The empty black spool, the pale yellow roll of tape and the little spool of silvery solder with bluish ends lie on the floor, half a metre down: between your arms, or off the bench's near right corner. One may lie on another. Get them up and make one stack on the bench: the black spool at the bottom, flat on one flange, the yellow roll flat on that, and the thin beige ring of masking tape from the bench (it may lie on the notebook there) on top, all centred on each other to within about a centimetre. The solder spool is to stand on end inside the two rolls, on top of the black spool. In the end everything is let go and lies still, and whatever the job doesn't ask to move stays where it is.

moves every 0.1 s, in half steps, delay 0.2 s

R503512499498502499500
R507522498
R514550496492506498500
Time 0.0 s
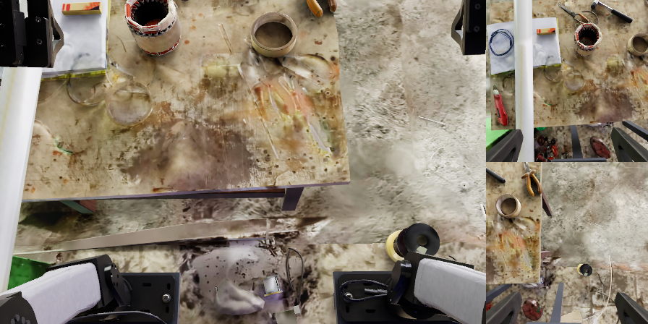C571 R569600320501589545600499501092 L432598319500586551600502496092

R520566496493508496500
R526566496495510494500
R532564498498514493500
R534562500499514489500
R534564500499514489500
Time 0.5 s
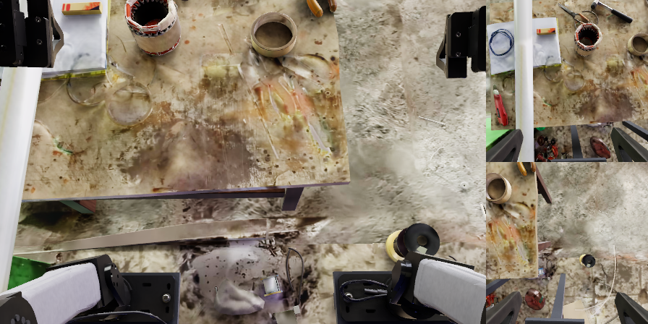C571 R570614318500594535600501499092 L432598319500586551600502496092

R536568499499516489500
R538568499499516489500
R538566499499516489500
R537566501499516489500
R539568502499516489500
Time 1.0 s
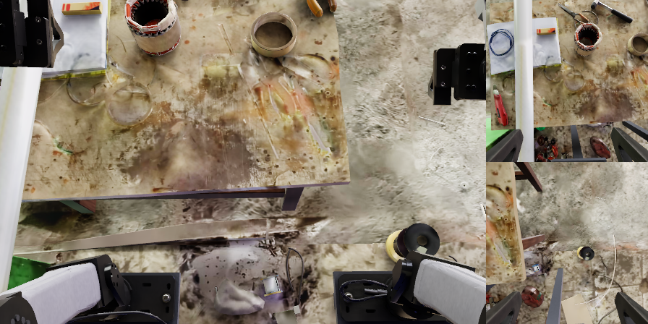C571 R574633316504597526600498493092 L432598319500586551600502496092

R538572499497516489500
R538578499495516490500
R538584499493516489500
R539586497492516491500
R539586497493516489500
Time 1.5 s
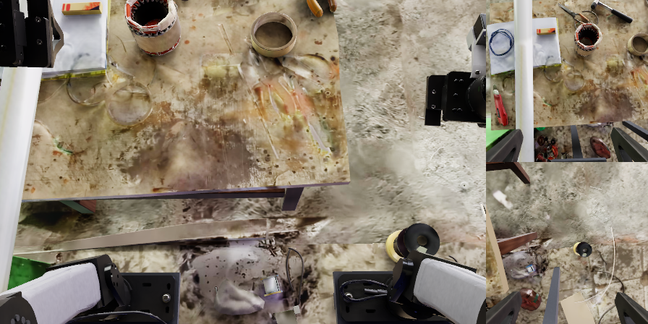C571 R578646315508597521599494487092 L432598319500586551600502496092

R539584497493516489500
R539582497493516489500
R538584493493516489500
R538584493493516489500
R537584490493516489500
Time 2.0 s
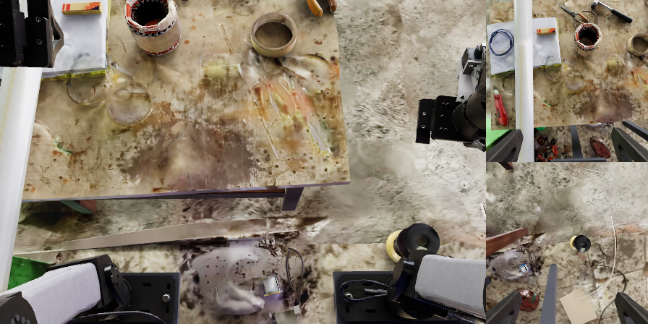C571 R582664313512598513598491481092 L432598319500586551600502496092

R538586491493516487500
R537586489493516487500
R537584489493516487500
R537584489493516487500
R538584487493516487500
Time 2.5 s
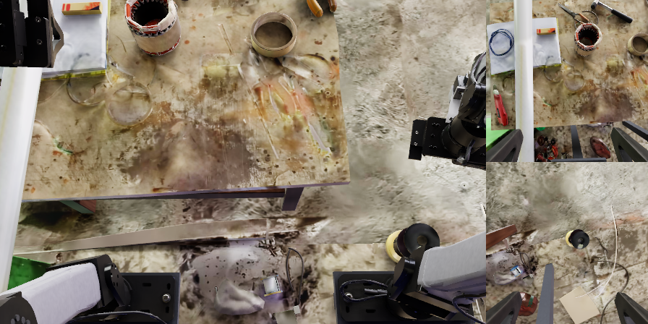C571 R586683310515599504596486475092 L432598319500586551600502496092

R536584484493516487500
R535586482492516487500
R534586479492516487500
R534584479492516487500
R532584477493516487500
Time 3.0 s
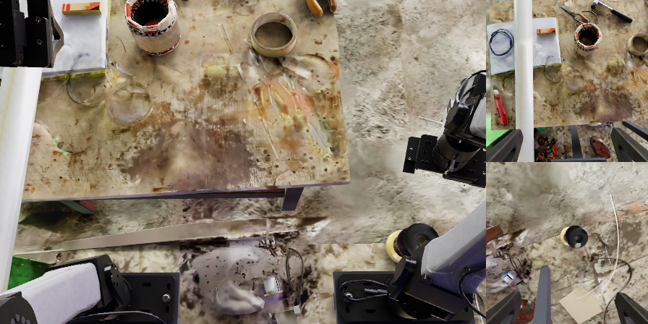C571 R589699308518598498594482470092 L432598319500586551600502496092

R534584477493514487500
R536582480494514486500
R537582482494514486500
R540580487497514484500
R541578490497514484500
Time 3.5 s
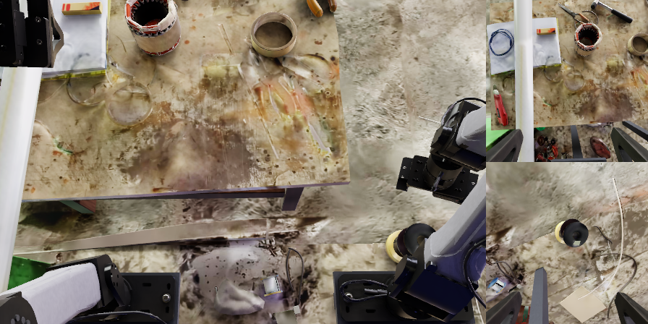C571 R592717303520597490591478466092 L432598319500586551600502496092

R540580485497514484500
R537582482494514486500
R534582477494514486500
R533582475494514486500
R532578472494514486500
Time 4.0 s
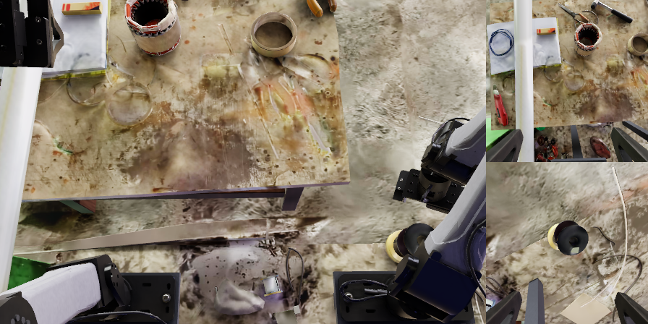C571 R596734301524596486588473461092 L432598319500586551600502496092

R530572472494512486500
R524554476493510487500
R520544477493510489500
R518538476493508489500
R517536474492508491500
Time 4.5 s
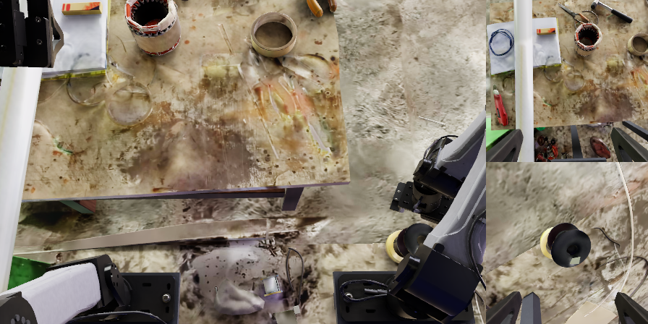C571 R599749298527595483585468457092 L432598319500586551600502496092

R512532468492508493500
R509524471492508493500
R508520473492506493500
R508520473492506493500
R508522473492506493500
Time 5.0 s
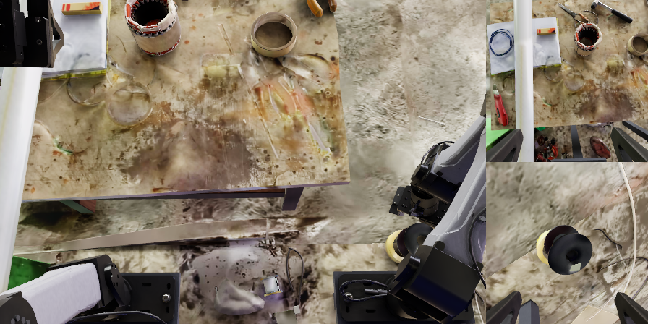C571 R601755297529594482583466456092 L432598319500586551600502496092

R507522471491506495500
R507518471491506495500
R505514470491506495500
R505510472491506495500
R504508474491506495500
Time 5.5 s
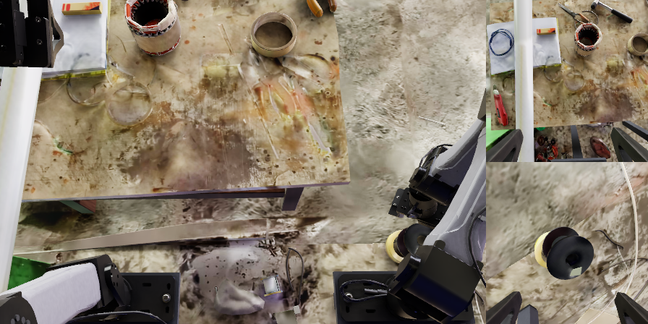C571 R602757297530594482582465455092 L432598319500586551600502496092

R504508474491506495500
R504508474490506497500
R502506473490506497500
R501504477492504498500
R499502483494502498500
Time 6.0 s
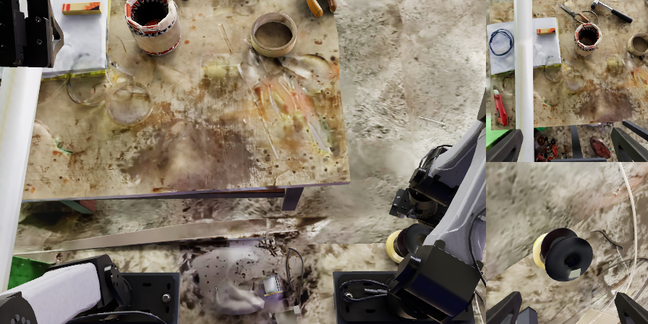C571 R602758296531593482581464454092 L432598319500586551600502496092

R497502489
R498500493
R497500495
hold
hold
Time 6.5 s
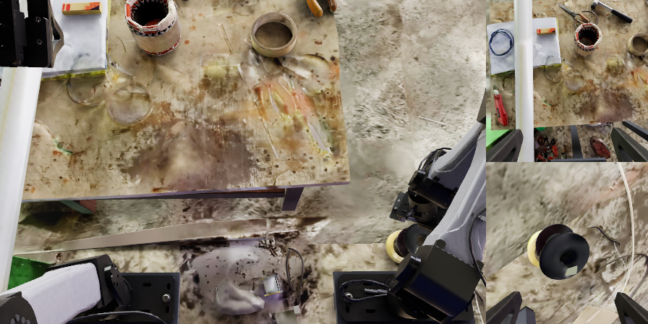C571 R603759294532592479580462454092 L432598319500586551600502496092

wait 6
R499512496
R500524492
R502538488
R505546489
R509546497
R517546505505496497500
R522544509508496496500
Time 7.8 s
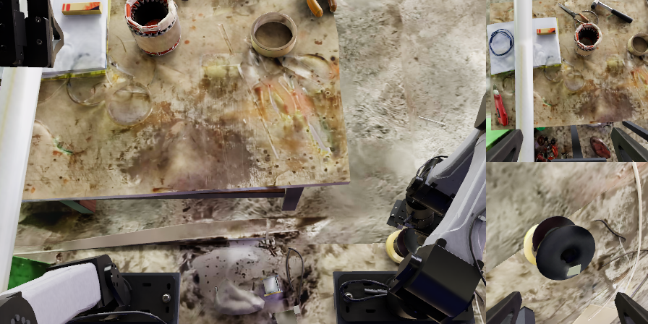C571 R602765289529592475580462453092 L432598319500586551600502496092

R526544510508494496500
R529544509508494496500
R531544510508494496500
R527530515508494496500
R525526514508492496500
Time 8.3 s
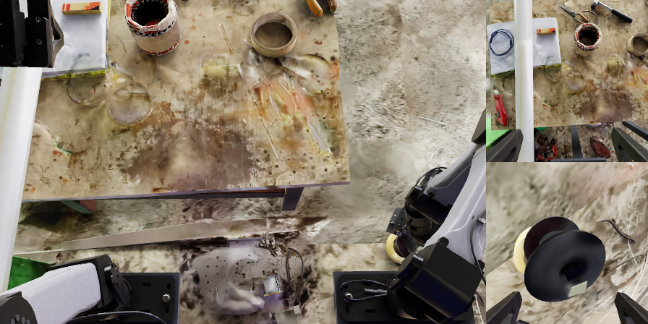C571 R604774287529592475579462453092 L432598319500586551600502496092

R524524516508492496500
R524528516508494496500
R521522515507494498500
R519518514507494498500
R517516514505494497500
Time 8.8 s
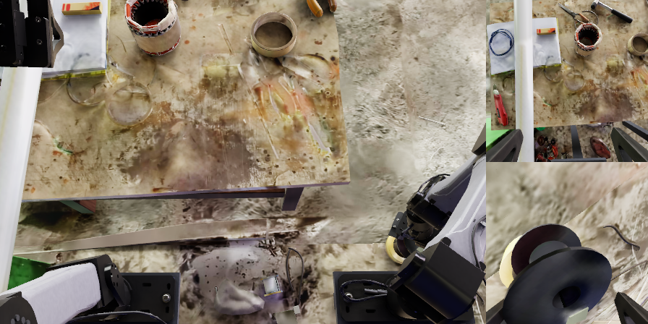C571 R607780286530592475579461453092 L432598319500586551600502496092

R517518514507494498500
R515518513507494498500
R513514512505494497500
R512512514507494498500
R513508519507494498500
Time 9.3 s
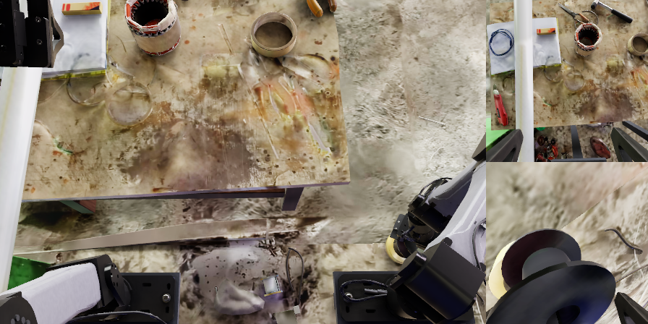C571 R609782285530592475579461453092 L432598319500586551600502496092

R511504518507494498500
R511504518507494498500
R509504518507494498500
R509504518507496498500
R507502517507496498500
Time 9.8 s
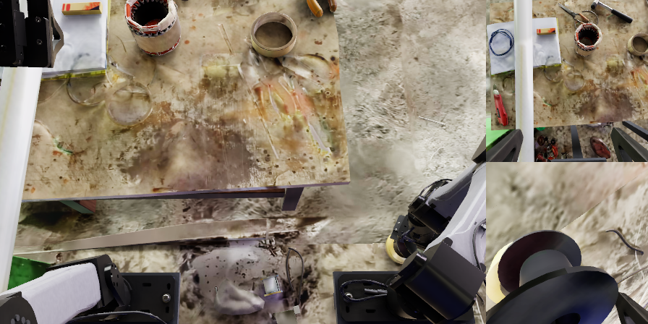C571 R609783285530592475580461454092 L432598319500586551600502496092

R506502514506498500500
R503502511
R501502509
R501500504
hold
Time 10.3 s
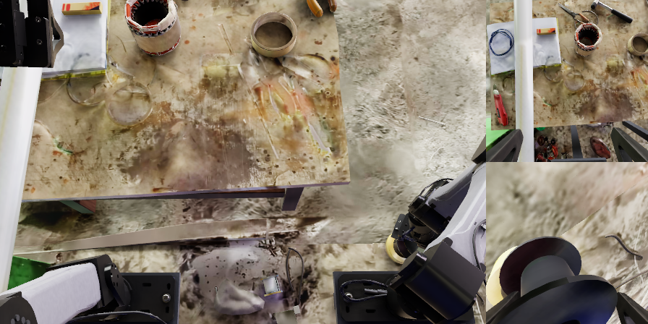C571 R610784286531592477580462454092 L432598319500586551600502496092

hold
hold
hold
R500500500498500499460
R498500499498500499460
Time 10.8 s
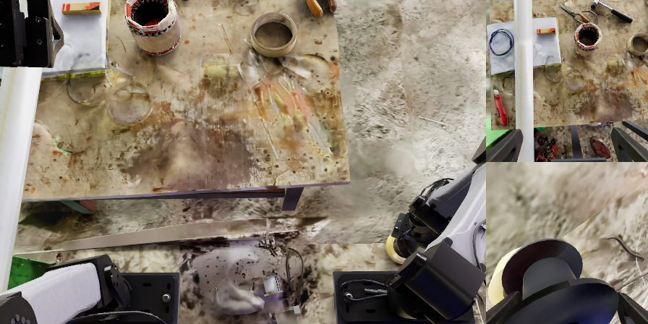C571 R610784287531593478580462454092 L432598319500586551600502496092

R500500500498500499460
R500500500499500497460
R500498500501500498460
R502494501
R501490498
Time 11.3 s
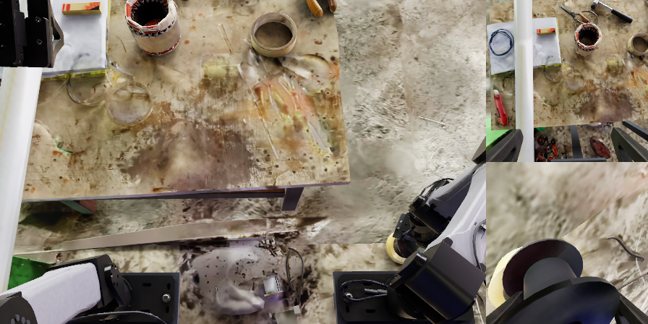C571 R610784287531593478580462454084 L432598319500586551600502496092

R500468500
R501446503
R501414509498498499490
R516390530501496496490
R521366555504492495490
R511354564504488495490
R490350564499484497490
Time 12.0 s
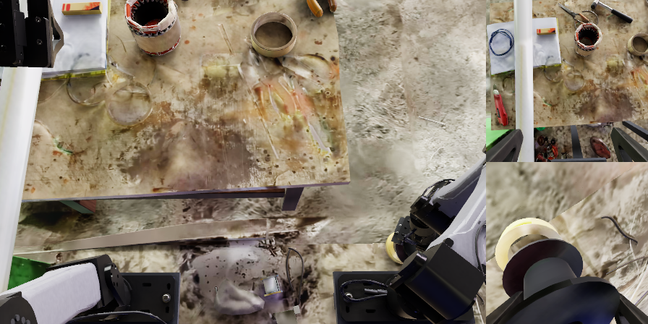C571 R607773283528593475582464455084 L432598319500586551600502496092

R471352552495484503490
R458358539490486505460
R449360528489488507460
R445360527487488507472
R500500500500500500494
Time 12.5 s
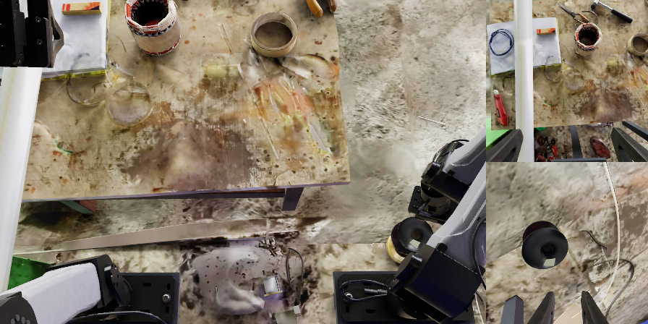C571 R605745297532593482586464465016 L432598319500586551600502496092

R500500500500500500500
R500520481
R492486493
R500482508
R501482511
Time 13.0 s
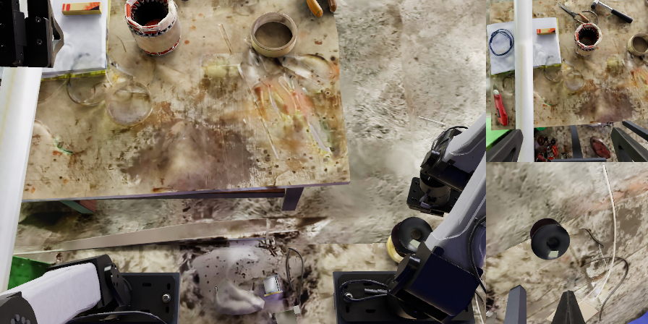C571 R602740298531593481588464468000 L432598319500586551600502496092

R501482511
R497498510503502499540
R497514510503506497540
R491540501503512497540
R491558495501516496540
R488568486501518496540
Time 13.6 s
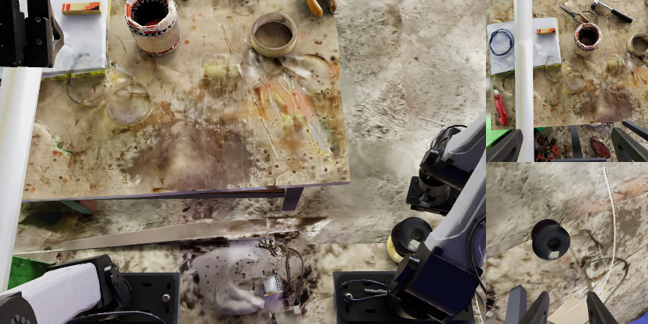C571 R602740300532593483587464467047 L432598319500586551600502496092

R487562481499518496525
R492550487502518494510
R497534495502514494500
R498528493502512494500
R497528489500510494500
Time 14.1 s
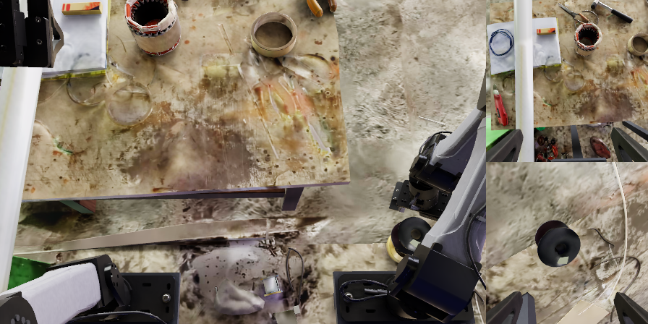C571 R600750299531593481584464460091 L432598319500586551600502496092

R496532486499510496500
R495532484499510496500
R497530484499510496500
R498528487499508496500
R496526486497508495500
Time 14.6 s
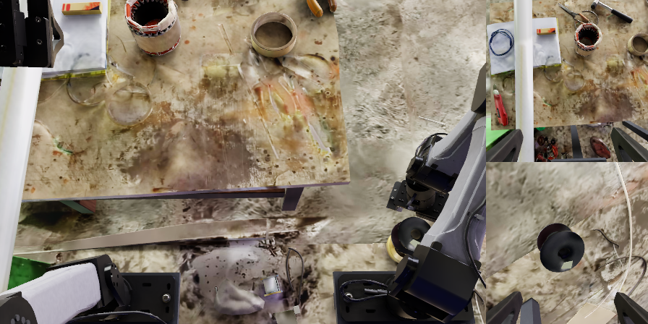C571 R599753300531593481583464457091 L432598319500586551600502496092

R496522486497506495500
R496516486497506495500
R497514482497504495500
R499514483497504495500
R499514483497504497500
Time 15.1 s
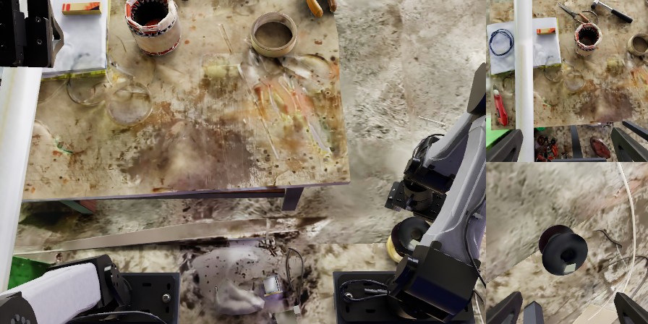C571 R599754300531593481582464455091 L432598319500586551600502496092

R498514480495504496500
R499510483495504496500
R503504490
R504500499
hold
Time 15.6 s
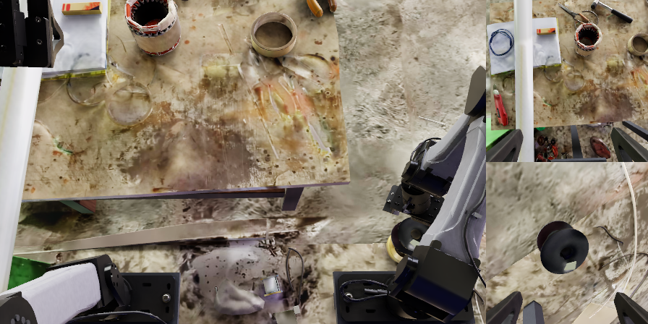C571 R598756298531593479581463454091 L432598319500586551600502496092

hold
hold
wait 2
R499512496
R499524491
R501540490
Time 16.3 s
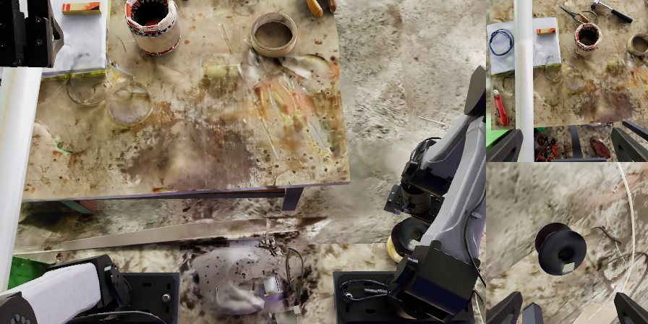C571 R599756298532592479580461454091 L432598319500586551600502496092

R504546489499500502500
R507548492
R510546495
R514546494
R519546491
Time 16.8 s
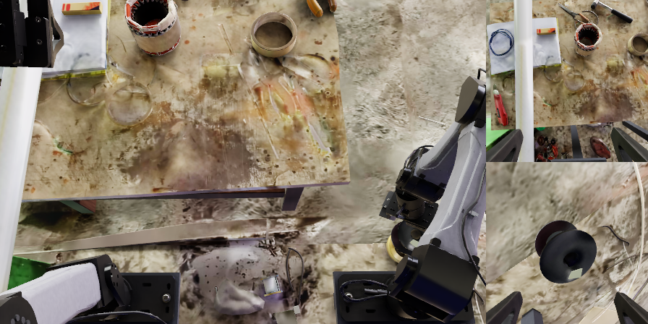C571 R598765296532592478580461454091 L432598319500586551600502496092

R523544488
R527544488
R526542489
R526538489
R521528494
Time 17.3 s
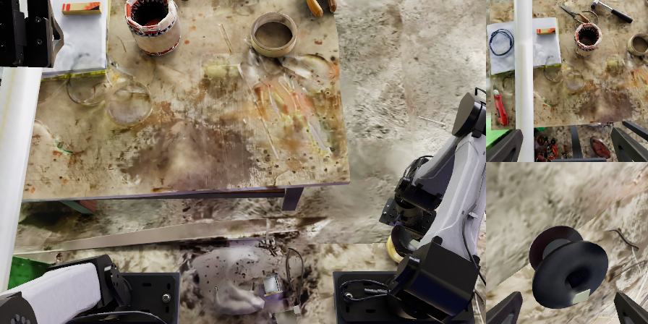C571 R601774294532592477579461453091 L432598319500586551600502496092

R518522495501494504500
R516520497
R516518497
R511518497
R508516496
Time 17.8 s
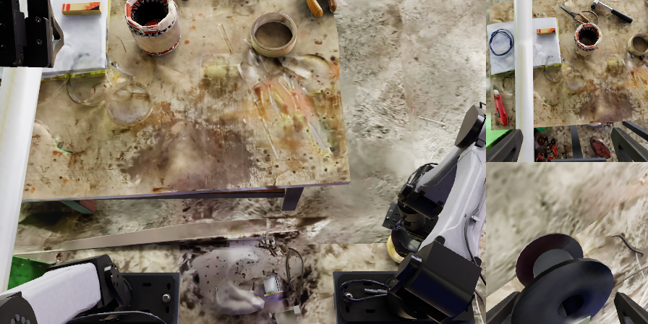C571 R605780292532592477580461454091 L432598319500586551600502496092

R509516499
R509516497
R509514499
R506508500
R504504501
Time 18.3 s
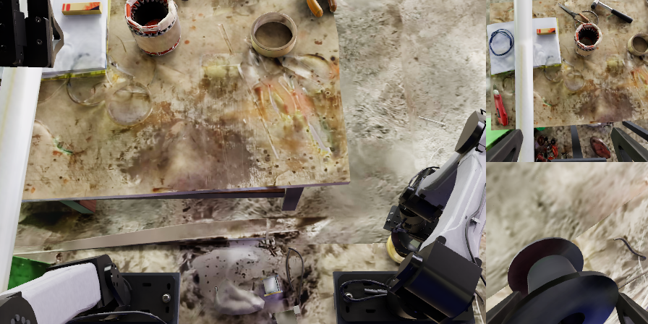C571 R606783291532592477580461454091 L432598319500586551600502496092

R504502501
R504502501
R504502501
R503502503
R499502504
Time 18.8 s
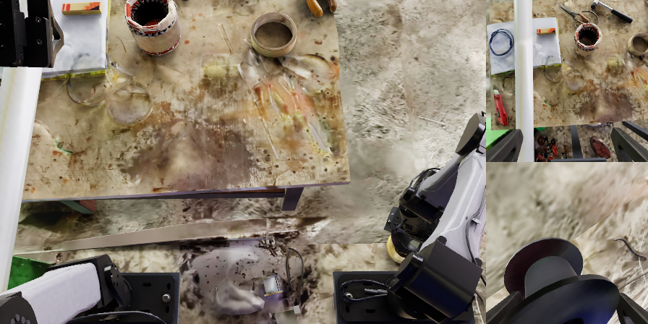C571 R606784291532592477580461455091 L432598319500586551600502496092

R496502505
R498502506
hold
hold
hold
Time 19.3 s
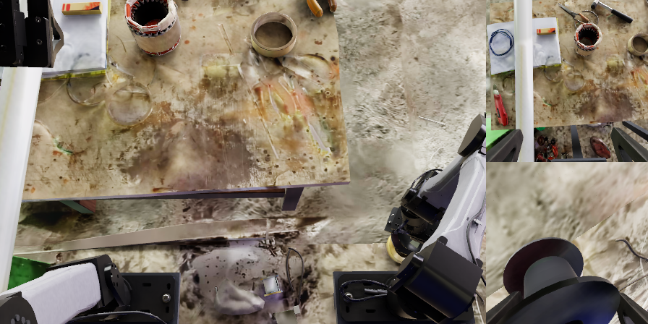C571 R606784291531593478581463455091 L432598319500586551600502496092

hold
R500500500501502498460
R502500501501502498460
R500500500500502500460
R500500500500500500460
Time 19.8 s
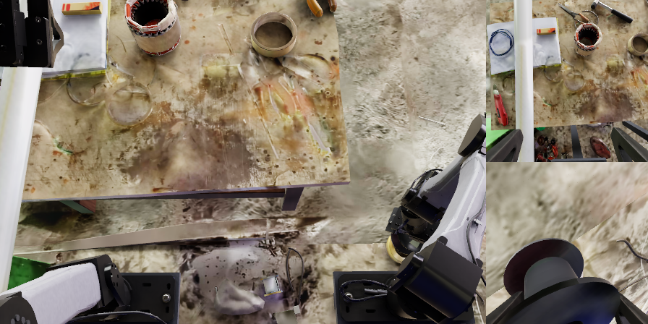C571 R606784291531593478581463455085 L432598319500586551600502496092

R500500500500502500460
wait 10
R501486503
R501472503
R501444503
R502418507500498500490
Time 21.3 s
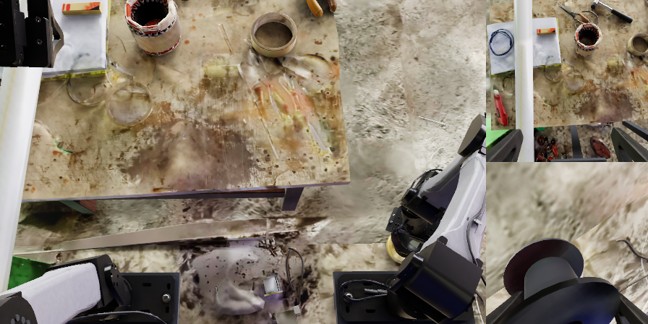C571 R606784291531593478581463454085 L432598319500586551600502496092

R503382524498492499490
R508362542501490498490
R500350554501484498490
R485346556498482499490
R465348546492478504490
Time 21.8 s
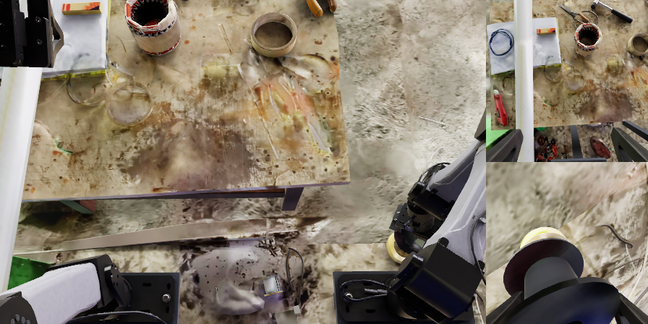C571 R605768291529593477582463455085 L432598319500586551600502496092

R451352531487480507490
R445354521485480508490
R443354516482480509490
R441352513482478509490
R439352508482478509490
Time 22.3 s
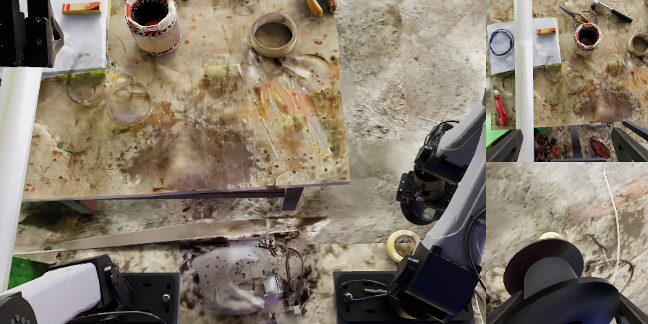C571 R600737305533593484587464466085 L432598319500586551600502496092

R436354503482478509490
R432356496482478509490
R432358489480478510490
R430358484480478510490
R430358482481476509490
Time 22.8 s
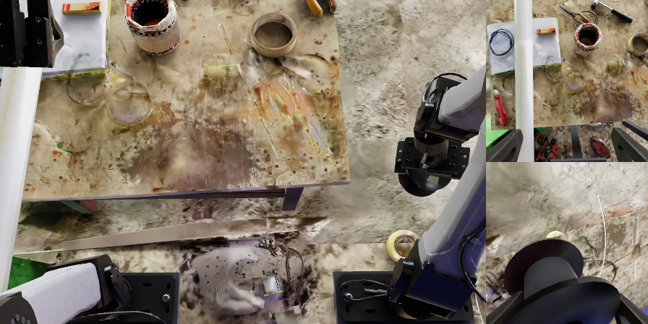C571 R591709316533594489591466478085 L432598319500586551600502496092

R432356489481476507490
R433354500486476506490
R431352499486476504490
R427360492486476504490
R423366486487474502490
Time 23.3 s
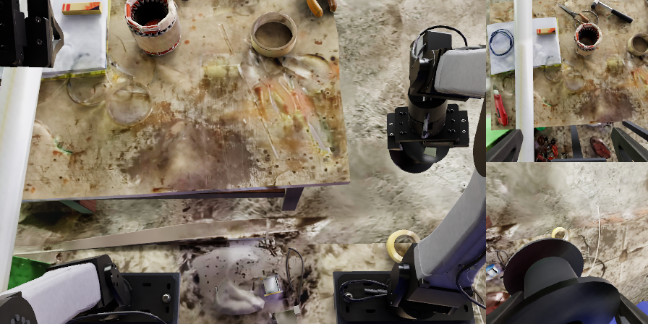C571 R579682321532595493594468492085 L432598319500586551600502496092

R424384480487476502490
R427396479487478500490
R429412478487482500490
R429422480490482499490
R424434480492484498490
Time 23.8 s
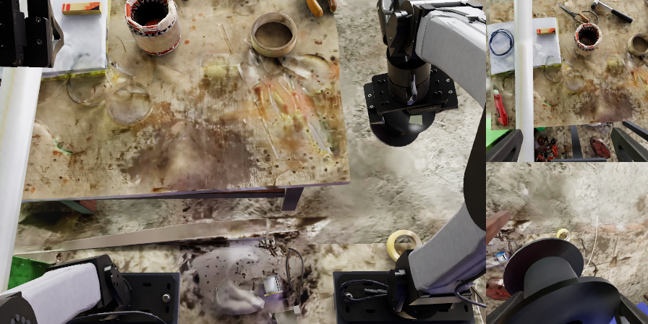C571 R564663326531595497595469506085 L432598319500586551600502496092

R421444484494484498490
R421452484495484496490
R423462486495484496490
R421472486493484496490
R423480486492486493490
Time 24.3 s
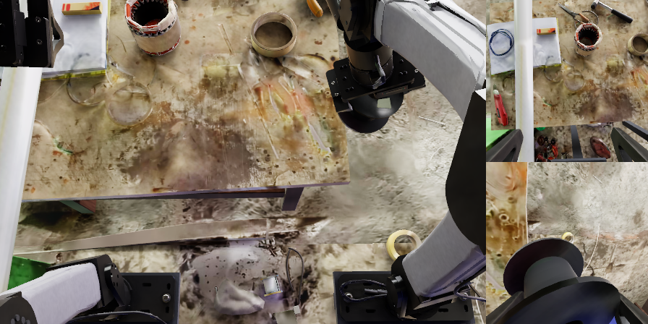C571 R547653328531595503594469516085 L432598319500586551600502496092

R422484488492486493490
R422484488492486491490
R426486487492486491490
R426488487495484490490
R426490487495484490490
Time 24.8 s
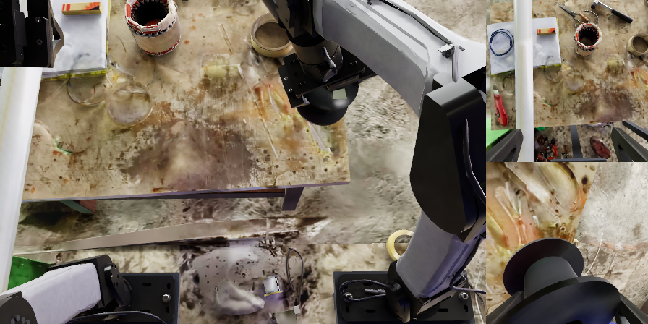C571 R529651331530595507592469525085 L432598319500586551600502496092

R428490488495484488490
R430494491495484488490
R432498489498484487490
R436500490498482485490
R451514489497484482490
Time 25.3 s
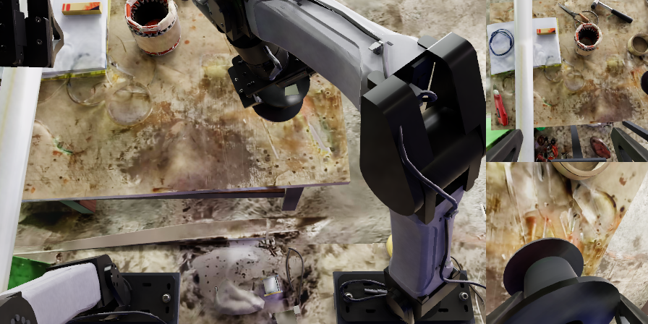C571 R510652333529595511589469533085 L432598319500586551600502496092

R469524490497486482490
R488528490498488480490
R504526493499492483490
R507520498502492486490
R508516500505494489490
